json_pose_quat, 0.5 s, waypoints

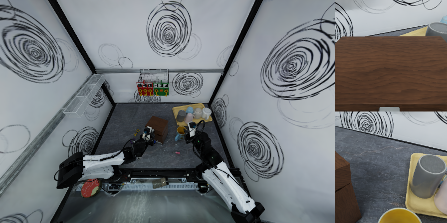R 241 -198 260, 88 36 -31, 38 -93 0, 30. L 253 49 202, 90 -38 -21, -39 -92 -1, 16. Camera -121 -57 892, 64 -1 -77, -1 -100 1
{"right": {"position": [0.241, -0.198, 0.260], "rotation": [0.115, -0.795, -0.155, -0.576], "gripper": 0.030}, "left": {"position": [0.253, 0.049, 0.202], "rotation": [0.120, 0.760, -0.157, 0.619], "gripper": 0.016}}

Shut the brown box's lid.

{"right": {"position": [0.241, -0.198, 0.261], "rotation": [0.115, -0.793, -0.153, -0.578]}, "left": {"position": [0.247, 0.052, 0.188], "rotation": [0.125, 0.751, -0.153, 0.630], "gripper": 0.013}}
